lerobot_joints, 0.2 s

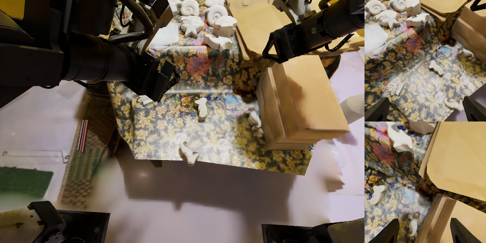R joints 8 102 99 -57 -9 -16, 433 -217 223, 47 23 -85, 46 -89 1, 65. L joints -38 82 82 -45 -1 0, 316 63 276, 57 -43 -70, -61 -79 0, 92. Camera 59 -9 551, 44 5 -90, 6 -100 -3
{"right_j1.pos": 8.5, "right_j2.pos": 101.5, "right_j3.pos": 99.1, "right_j4.pos": -57.1, "right_j5.pos": -9.3, "right_j6.pos": -16.3, "right_grip.pos": 70, "left_j1.pos": -38.3, "left_j2.pos": 82.0, "left_j3.pos": 82.3, "left_j4.pos": -44.7, "left_j5.pos": -0.6, "left_j6.pos": -0.5, "left_grip.pos": 100}

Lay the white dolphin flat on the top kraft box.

{"right_j1.pos": 12.1, "right_j2.pos": 115.2, "right_j3.pos": 113.3, "right_j4.pos": -54.8, "right_j5.pos": -15.6, "right_j6.pos": -22.4, "right_grip.pos": 70, "left_j1.pos": -38.3, "left_j2.pos": 82.0, "left_j3.pos": 82.3, "left_j4.pos": -44.7, "left_j5.pos": -0.6, "left_j6.pos": -0.5, "left_grip.pos": 100}
